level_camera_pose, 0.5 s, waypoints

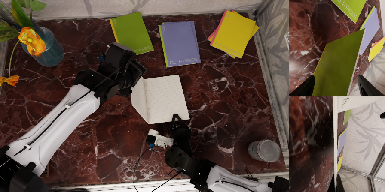R 126 685 116, -9 34 93, -12 -94 33, 2. L -15 627 251, 41 82 40, 54 -57 62, 72. Camera 758, 2 96 28, 100 -2 0
R531671279491534593488406533002 L496657313541582540554443562072

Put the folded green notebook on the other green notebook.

R532672279493535593486407534000 L500648309564569535555428542072
